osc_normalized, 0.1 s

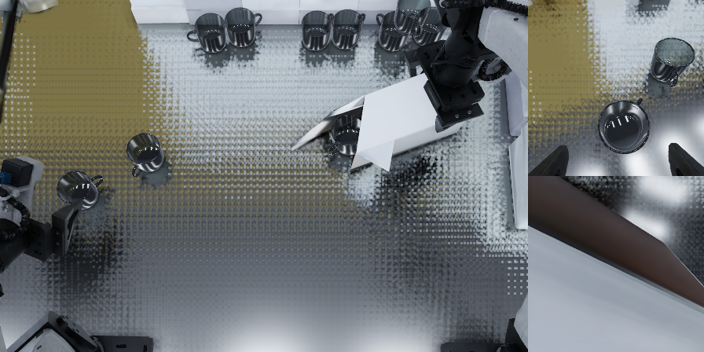R 399 -213 63, -4 8 -100, -94 -35 1, 86. L 229 366 81, 76 -27 -59, -35 -94 -2, 78. Camera -9 16 852, 34 4 -94, 2 -100 -4

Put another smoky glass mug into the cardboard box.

[0.000, 0.000, 0.000, 0.000, 0.000, 0.000, -0.73, -0.003, 0.000, -0.003, -0.001, 0.005, 0.004, -0.67]
